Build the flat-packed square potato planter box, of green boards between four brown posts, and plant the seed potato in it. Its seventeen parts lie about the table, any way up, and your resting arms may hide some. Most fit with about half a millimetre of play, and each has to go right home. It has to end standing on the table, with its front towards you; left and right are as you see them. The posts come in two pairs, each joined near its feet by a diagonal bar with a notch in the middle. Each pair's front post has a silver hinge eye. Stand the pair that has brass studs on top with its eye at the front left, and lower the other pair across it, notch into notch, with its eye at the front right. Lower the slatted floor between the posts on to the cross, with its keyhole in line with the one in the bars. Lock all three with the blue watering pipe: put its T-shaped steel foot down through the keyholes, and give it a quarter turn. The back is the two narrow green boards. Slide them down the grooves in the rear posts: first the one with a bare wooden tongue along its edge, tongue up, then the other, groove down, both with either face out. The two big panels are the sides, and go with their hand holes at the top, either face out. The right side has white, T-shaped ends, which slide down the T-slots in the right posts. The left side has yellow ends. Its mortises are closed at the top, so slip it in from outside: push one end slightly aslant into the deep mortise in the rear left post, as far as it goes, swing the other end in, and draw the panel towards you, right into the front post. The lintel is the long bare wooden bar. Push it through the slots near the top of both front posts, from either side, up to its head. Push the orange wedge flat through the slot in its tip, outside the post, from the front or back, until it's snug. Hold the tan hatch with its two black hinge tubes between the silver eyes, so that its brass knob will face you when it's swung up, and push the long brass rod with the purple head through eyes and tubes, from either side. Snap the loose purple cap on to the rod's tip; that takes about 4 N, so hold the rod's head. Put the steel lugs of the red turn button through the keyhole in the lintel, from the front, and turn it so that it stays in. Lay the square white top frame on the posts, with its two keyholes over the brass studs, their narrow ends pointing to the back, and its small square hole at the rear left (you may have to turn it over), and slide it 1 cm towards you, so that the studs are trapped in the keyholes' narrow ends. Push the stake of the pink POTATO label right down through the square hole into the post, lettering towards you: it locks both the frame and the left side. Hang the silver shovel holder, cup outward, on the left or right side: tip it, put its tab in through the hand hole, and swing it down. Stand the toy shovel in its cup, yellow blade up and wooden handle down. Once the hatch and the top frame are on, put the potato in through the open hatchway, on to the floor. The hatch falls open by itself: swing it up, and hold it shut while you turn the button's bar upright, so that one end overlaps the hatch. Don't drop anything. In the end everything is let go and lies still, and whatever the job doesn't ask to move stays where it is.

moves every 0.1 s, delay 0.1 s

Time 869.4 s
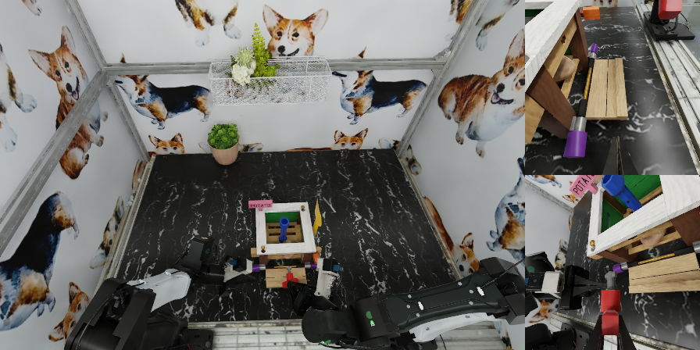C549 R518683310446549569570571504011 L493706321590543503503501400000

L506515497
L506514497
L506514496
L505515496
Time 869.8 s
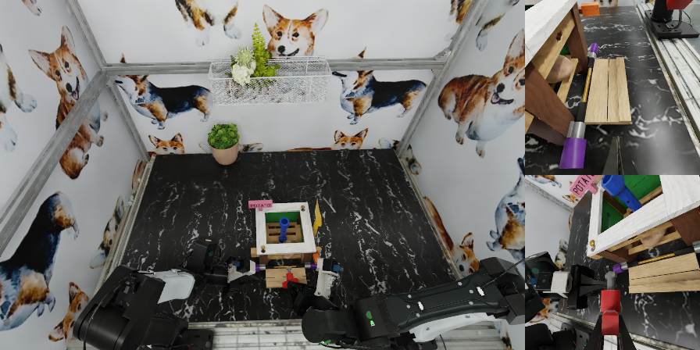C549 R518683310446549569570571504011 L496708321591542504503502400000

L503513495
L501510495
L500508494
L500509493497500502500
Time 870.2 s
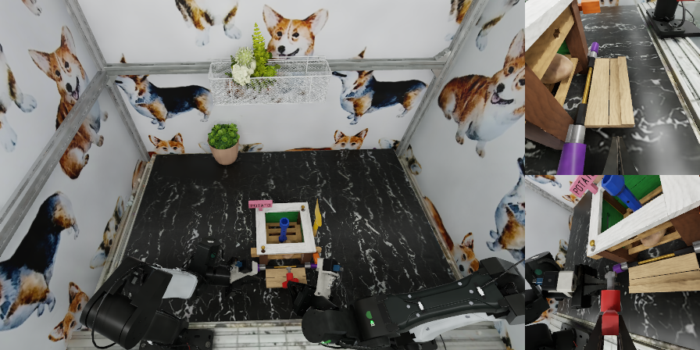C549 R518683310446549569570571504011 L497709322591542505504503400000

L499510492496500502500
L499510492496500502500
L499508493496500502500
L499505496
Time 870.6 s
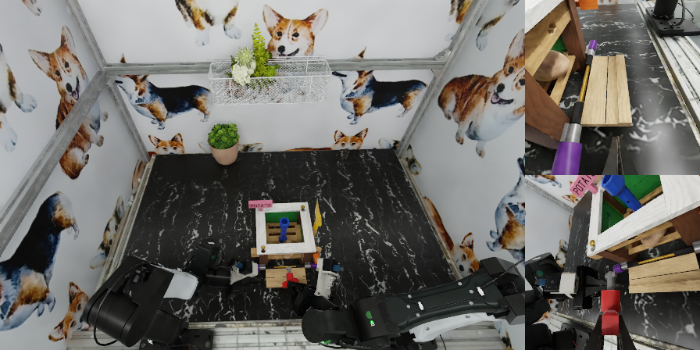C549 R518683310446549569570571505011 L497711321590542504504501400000

L500502499
hold
hold
hold
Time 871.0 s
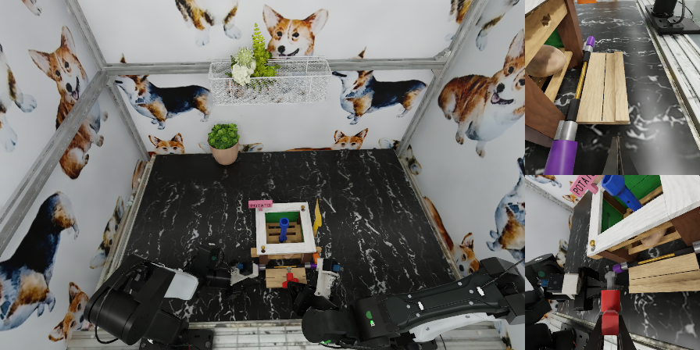C549 R518683310446549569570571505011 L497711320590543503504500400000

hold
L500505499
L500509499
L500512499
L500511500
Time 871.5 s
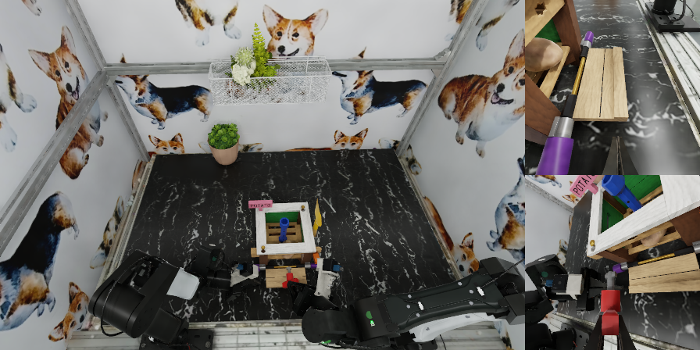C549 R518683310446549569570571505011 L496714319590544502504498400000

L501509502503500498500
L502508503504500498500
L505504504504500498500
L509499505505500498500
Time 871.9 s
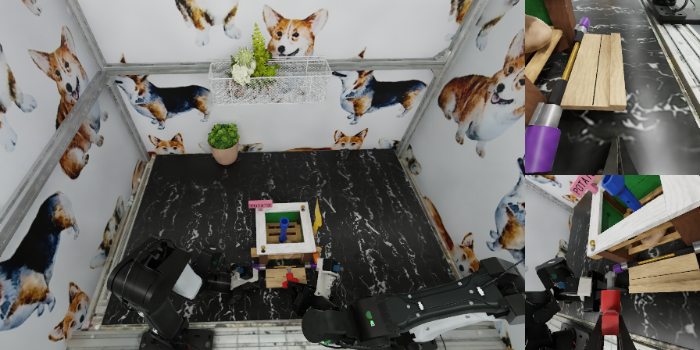C549 R518683310446549569570571505011 L496719319590545502504496400000

L511498504504500499500
L511498504
L512499505
L512500506
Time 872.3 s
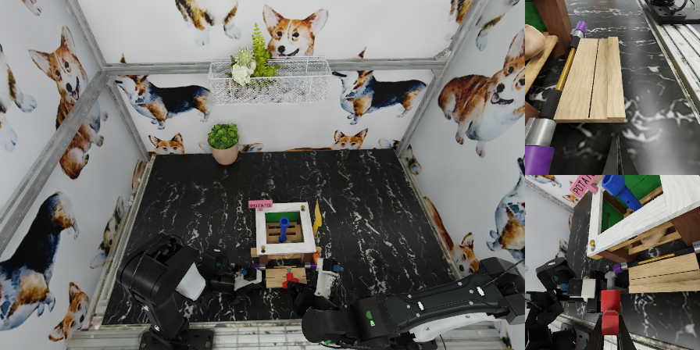C549 R518683310446549569570571505011 L499719318590544501502499400000

L513496506500497499500
L513493505499494500500
L510489504496490500500
L508486505495486500500
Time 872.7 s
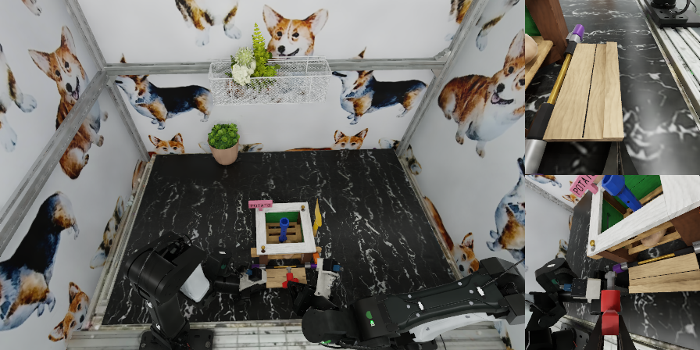C549 R518683310446549569570571505011 L503719318590544502503497400000

L504484506494483499500
L505482507494483498500
L504482509494483498500
L504482511494483498500
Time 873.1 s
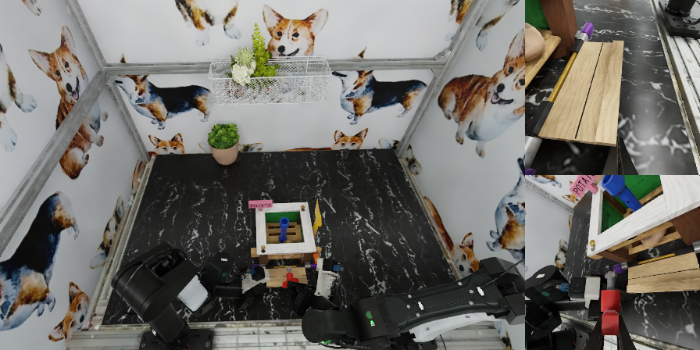C549 R518683310446549569570571505011 L504716316588547510517489402000

L502484511493483498500
L500487509492483499500
L499489508492484500500
L499490507492484500500
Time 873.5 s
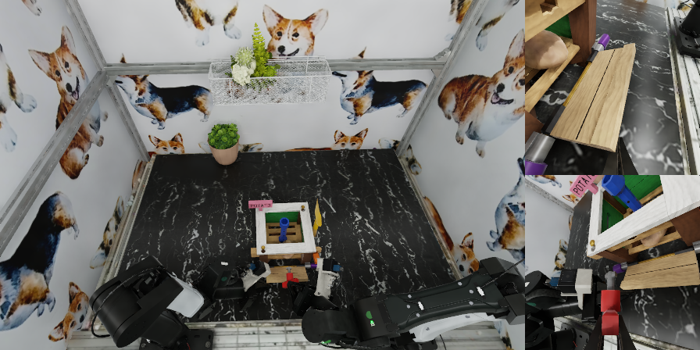C549 R518683310446549569570571505011 L505712318586546519530483406000

L499491508492484500500
L498492509491483500500
L498490511492483500500
L499489512492483500500
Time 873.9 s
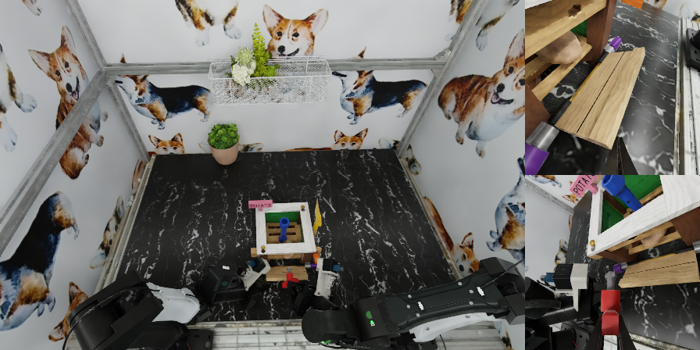C549 R518683310446549569570571505011 L505710318583549526542475413000

L501487513493483500500
L501486514493483500500
L501484516493483499500
L501483517494482499500
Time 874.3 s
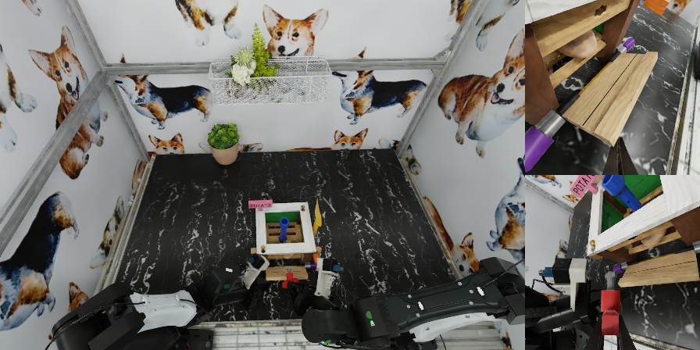C549 R518683310446549569570571505011 L504709319578553532554468422000

L501482518493482499500
L501482519493481499500
L500482521494482499500
L500482521494483499500
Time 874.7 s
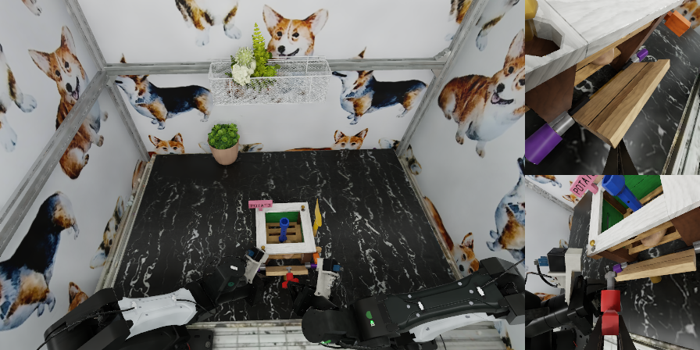C549 R518683310446549569570571505011 L505706322573557538565462434000

L499484520497487499500
L499486518499491499500
L498488517501494499500
L499488515502496499500
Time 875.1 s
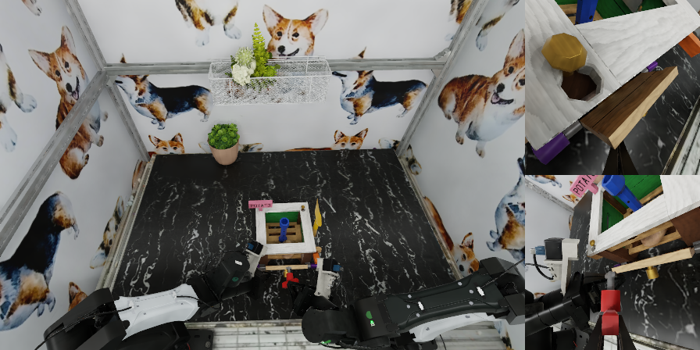C549 R518683310446549569570571505011 L505704325568560542571459443000

L500488516502497498500
L502487515503498498500
L502487516503498498500
L503486514503499498500
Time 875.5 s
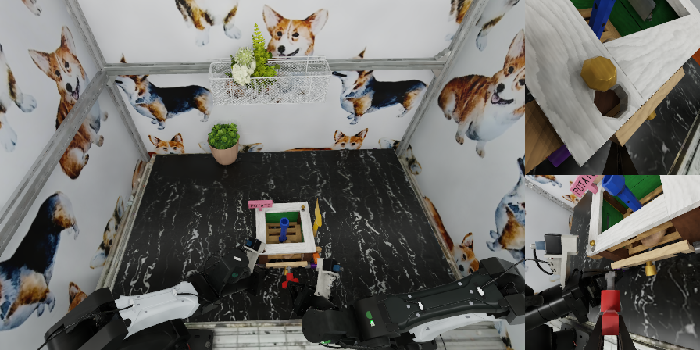C549 R518683310446549569570571505011 L504704327566561544573459446000

L503487512503500498500
L503488509504500498500
L503489508504500499500
L503489507504500499500
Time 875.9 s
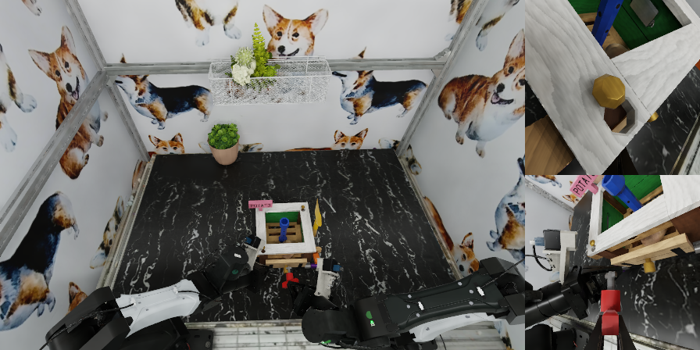C549 R518683310446549569570571505011 L503703329566561544573458446000

L503489507504500499500
L503490507503500499500
L502493506
L500496503
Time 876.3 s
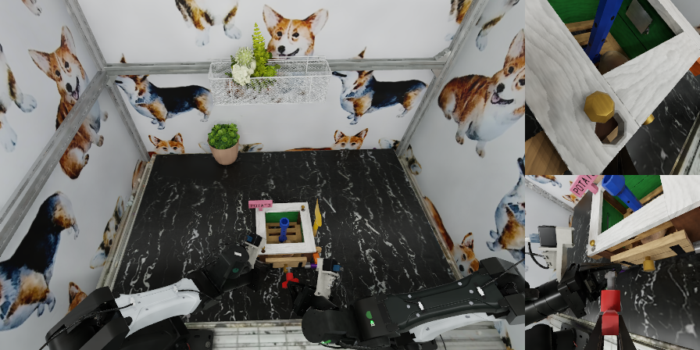C549 R518683310446549569570571505011 L504701330567559545573459445000

hold
hold
hold
R500513508
R500524514501501500490
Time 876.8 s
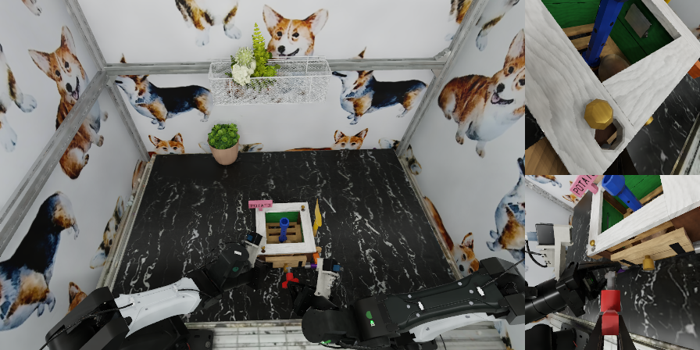C549 R518683309446549568570571505011 L504701330567559545573459445000

R500532517
R500525513
R496516512501500500490
R496510514
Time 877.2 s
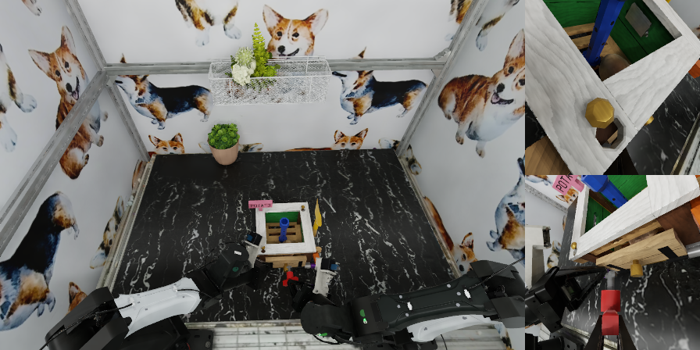C549 R518691313447549569571571504011 L504701330567559545573459445000

R498513516
R500513513
R499509510
R499507509
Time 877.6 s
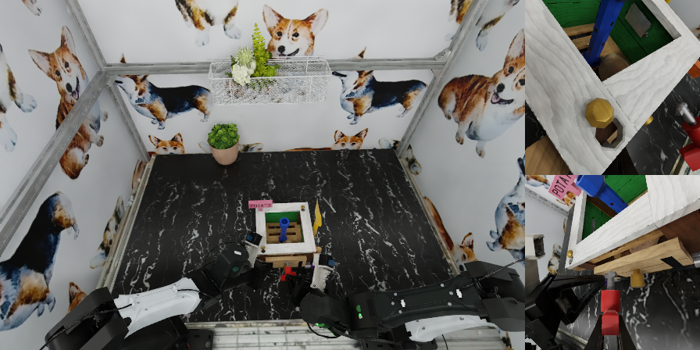C549 R518693318447548570570572504011 L504701330567559545573459445000

R501507510
R502508510
R502508510
R502508509
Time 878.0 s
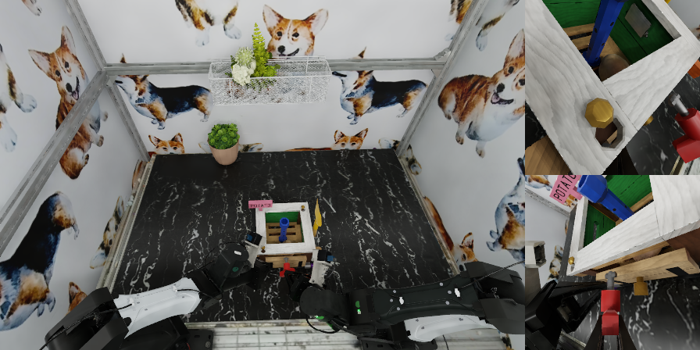C549 R517692320446547570569572504011 L504701330567559545573459445000

R502509506
R502509503
R502509501
R503509501
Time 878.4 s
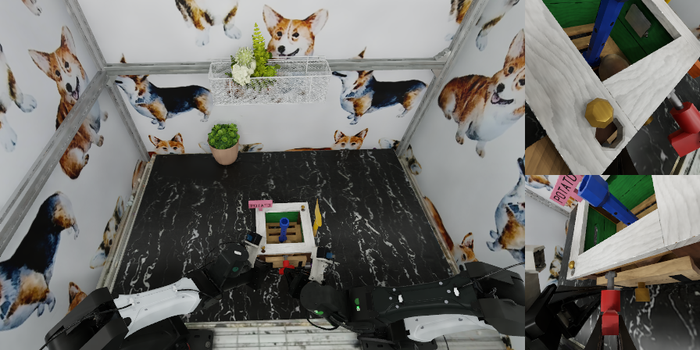C549 R517692322446547570569572505011 L504701330567559545573459445000

R503509502
R503509502
R503507502
R502504501
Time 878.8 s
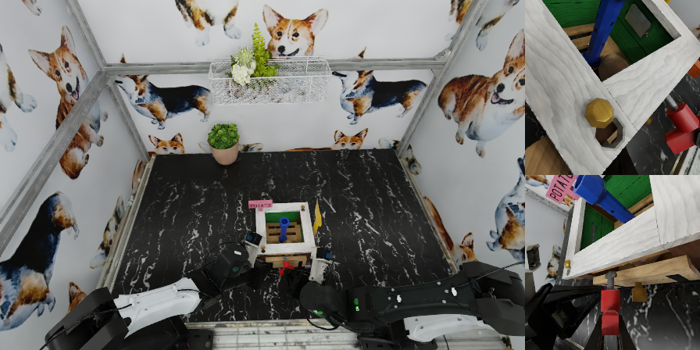C549 R517694322446548569570571505011 L504701330567559545573459445000

hold
hold
hold
R500501503
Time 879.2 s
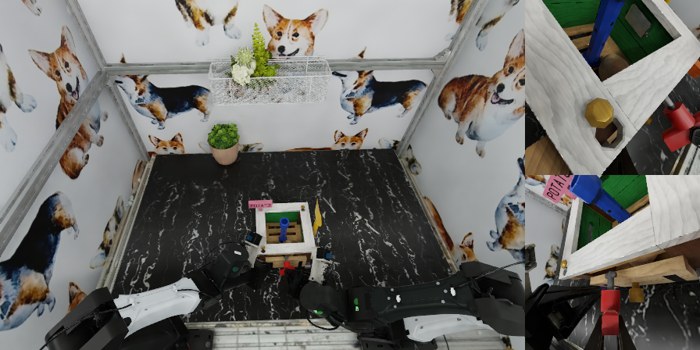C549 R517694322447548569570571505011 L504701330567559545573459445000

R500501506499501501490
R500501507
R499500504
hold
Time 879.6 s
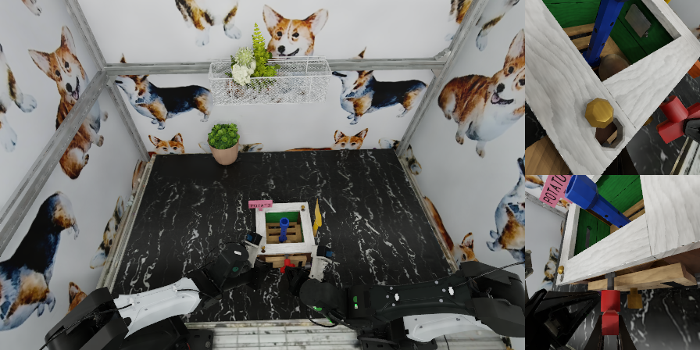C549 R518695324448549570570571503011 L504701330567559545573459445000

R498500499
hold
hold
hold
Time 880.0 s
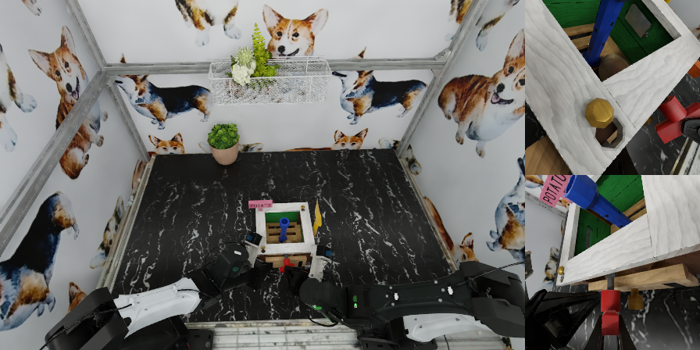C549 R517695324447549570570572503011 L504701330567559545573459445000

hold
R500499502499499500490
R500499505
R500499509499499501490
R499498509
R500498510
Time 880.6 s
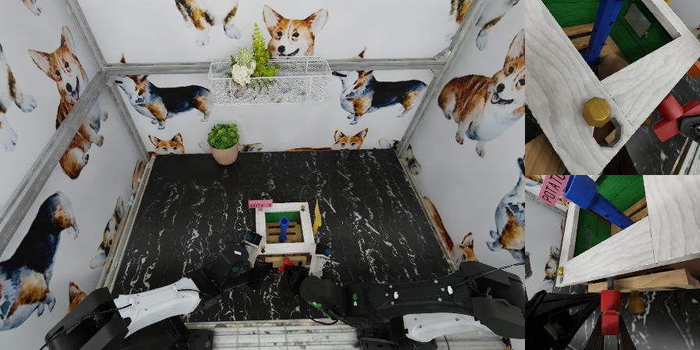C549 R517695325446549568570572503011 L504701330567559545573459445000

R500499510
R501500510
R501500510
R501500507
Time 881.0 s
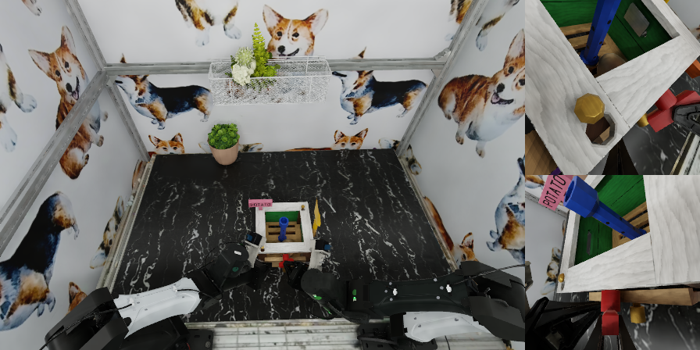C549 R517694328445549568569573503011 L504701330567559545573459445000

R501500505
R501500503
R501500502
hold
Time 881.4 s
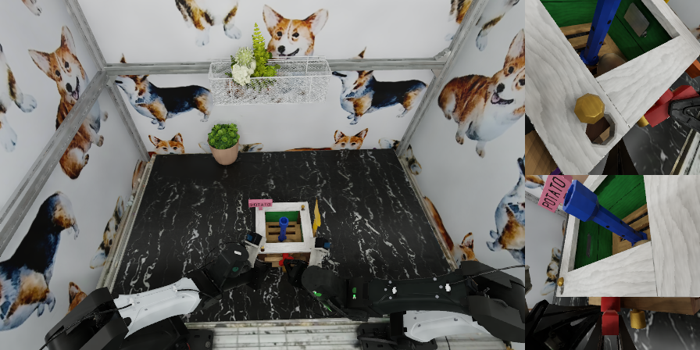C549 R517694329445549568569573503011 L504701330567559545573459445000

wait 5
R499500504500502499490
R498500507501504499490
R498500506501504499490
R499500504501503500490
R500500502
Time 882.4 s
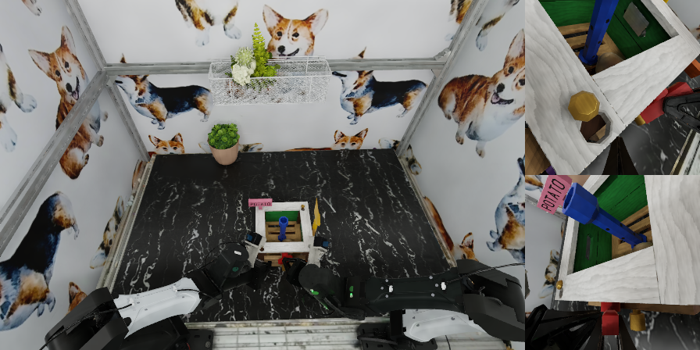C549 R516694331447549569569572503011 L504701330567559545573459445000

R501500502
R501500502
R501500502
R501500502
R501500502
R501499502
R501500502
R501499502
R501500502
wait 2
R499499500500502494490
R498500498500502487490
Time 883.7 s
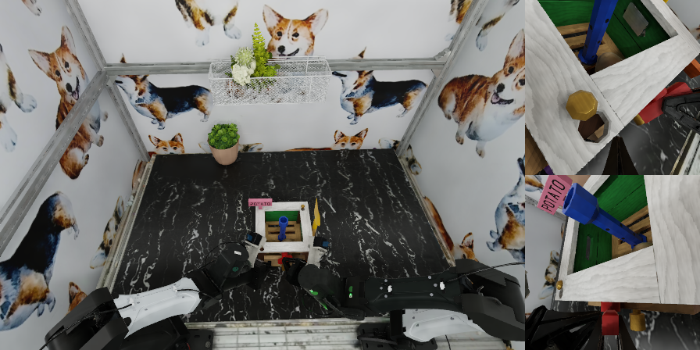C549 R516694331447549570570572502011 L504701330567559545573459445000

R499500498500502481490
R500500498500501477490
R503501498500501475490
R503501498501500474490
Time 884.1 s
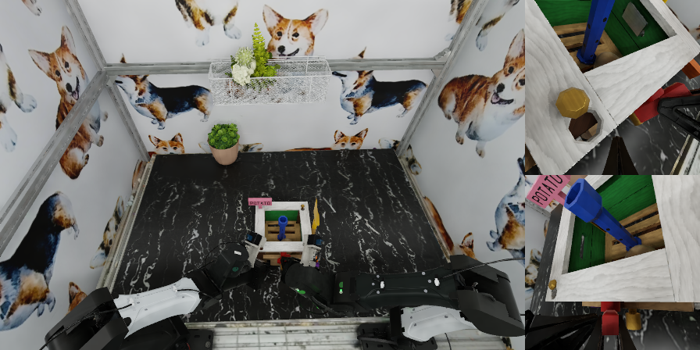C549 R515694331459557571581558500011 L504701330567559545573459445000

R504501498501500473490
R505501498501499472490
R505501498500499472490
R505501497500499472490
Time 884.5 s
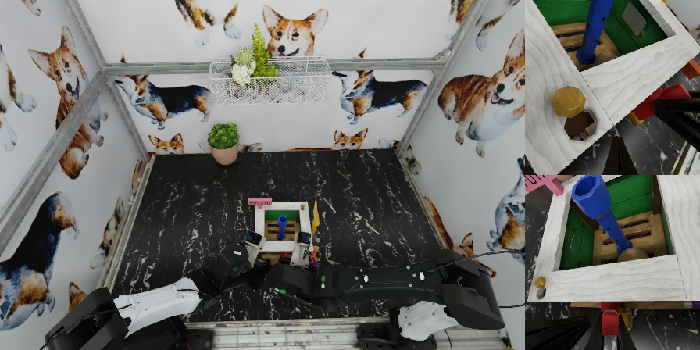C549 R515694331476566572594535500011 L504701330567559545573459445000

R505501497500499472490
R505501497501499472490
R505501497501499481490
R505500497500499489490
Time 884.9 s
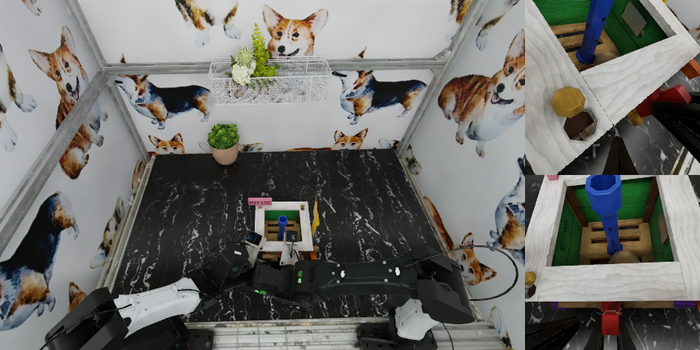C549 R515694331494569572600508500011 L504701330567559545573459445000

R505500497500499495490
R504500497500499496490
R504500497500499497490
R504500497500499497490
R504500498500499497490
R504500498500499497490
R503500498
R502500498
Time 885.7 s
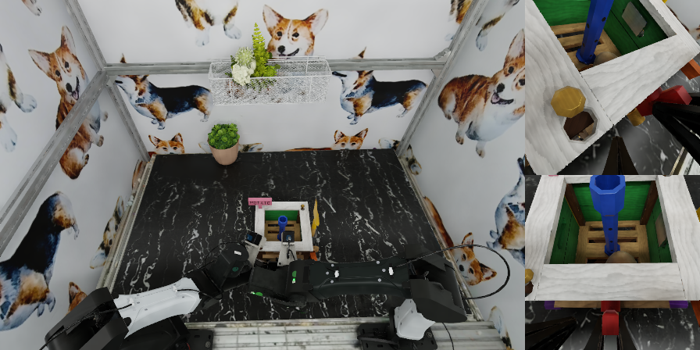C549 R515694331497569572600504500011 L504701330567559545573459445000

R502500499
R502500499
R502500499
R502500499
R502500499
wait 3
R500500500
R499500501500500501490
R499500501500500501514
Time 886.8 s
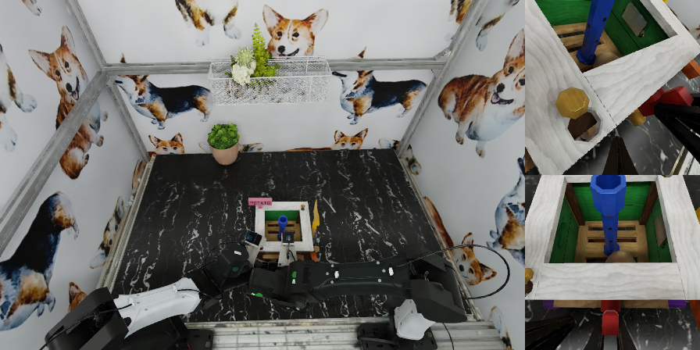C549 R516694331498569572600502501011 L504701330567559545573459445000

R498499501500500501511
R498500501500500501509
R494499502501500504500
R493498502501500505500
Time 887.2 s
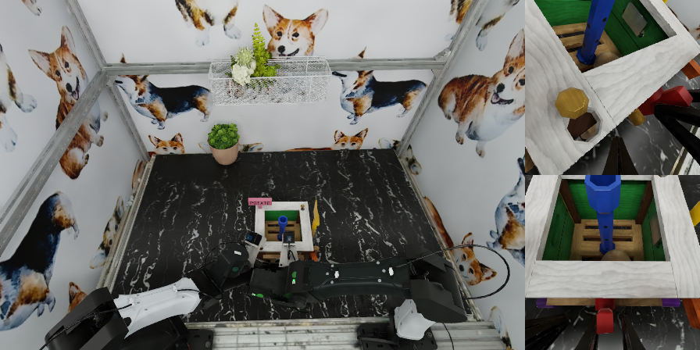C549 R517695331500569572600500501022 L504701330567559545573459445000

R493498502501500505500
R494499502500500504500
R494499502500500504500
R495499501500500503500
R496499501
R497499501
hold
